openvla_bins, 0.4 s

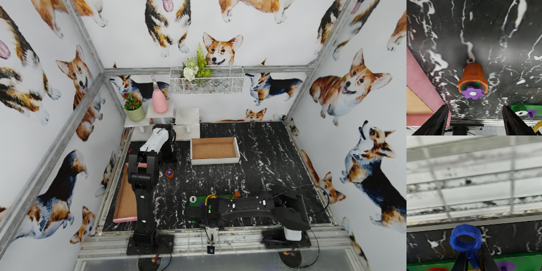R 39 413 777, 1 60 80, -100 -5 5, 15. L -187 176 918, 1 83 55, 100 -4 3, 62. Camera 895, 0 -65 -76

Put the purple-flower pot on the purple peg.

162 120 135 147 119 115 40 128 149 143 127 127 128 196
